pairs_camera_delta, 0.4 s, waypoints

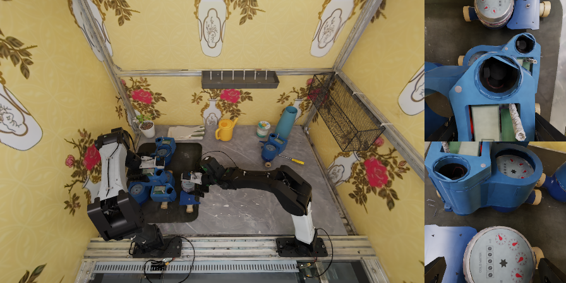R -104 205 855, -77 31 56, 0 -87 49, 87. L -277 134 762, 26 53 81, 5 83 -56, 68. Camera 883, -1 -65 -76

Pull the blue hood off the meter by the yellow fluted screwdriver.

R: position x=+106 y=-37 z=-60 rotation rx=-0.4 ry=+0.9 rz=-0.7 grip=+1 | L: position x=+108 y=+47 z=-49 rotation rx=+0.2 ry=+0.6 rz=+0.3 grip=-18
